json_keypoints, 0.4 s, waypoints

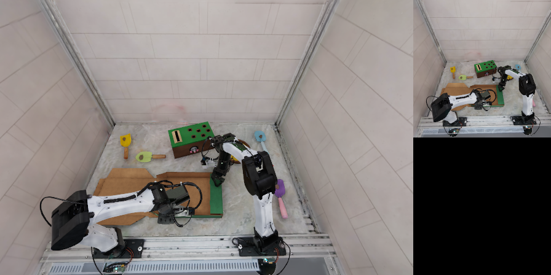R 298 -143 56, -31 11 -94, -85 41 33, 93. L 123 98 49, 6 1 -100, 100 -2 6, 2. Camera -122 -58 893, 64 -2 -77, -2 -100 1
{"right": {"points": [335.3, -156.0, 169.1, 345.8, -166.6, 37.4, 249.9, -119.9, 74.3]}, "left": {"points": [114.9, 96.9, 168.7, 133.8, 97.3, 49.7, 111.5, 97.8, 48.3]}}

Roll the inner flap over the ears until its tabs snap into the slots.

{"right": {"points": [324.0, -182.3, 169.1, 332.3, -190.1, 37.0, 260.4, -112.4, 76.1]}, "left": {"points": [116.9, 96.8, 159.9, 132.7, 97.4, 40.5, 112.7, 97.6, 39.5]}}
